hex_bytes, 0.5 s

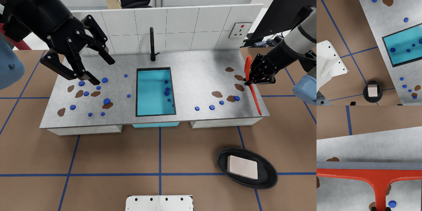R 355 466 370, -29 96 1, -7 -1 -100, 19. L -132 262 239, 49 85 -19, 34 0 94, 66. Camera 700, -1 87 49, 100 1 0

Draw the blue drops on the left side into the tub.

8117FC847800800800FFD8008008008008008003EC
